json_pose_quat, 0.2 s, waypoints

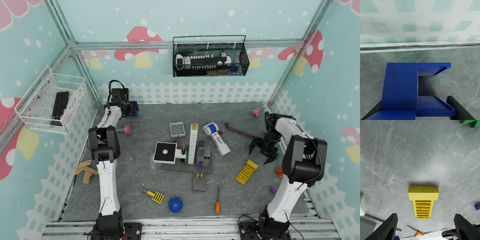R 309 -348 70, -18 17 -97, -69 -73 0, 77. L 646 351 71, 67 -3 -74, -5 -100 0, 79. Camera -121 48 892, 63 -1 -77, -1 -100 0
{"right": {"position": [0.309, -0.348, 0.070], "rotation": [0.048, -0.922, 0.366, 0.117], "gripper": 0.077}, "left": {"position": [0.646, 0.351, 0.071], "rotation": [0.009, 0.933, -0.025, 0.358], "gripper": 0.079}}

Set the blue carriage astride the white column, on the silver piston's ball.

{"right": {"position": [0.308, -0.348, 0.070], "rotation": [0.048, -0.922, 0.366, 0.118]}, "left": {"position": [0.652, 0.352, 0.096], "rotation": [0.004, 0.924, -0.027, 0.382], "gripper": 0.038}}
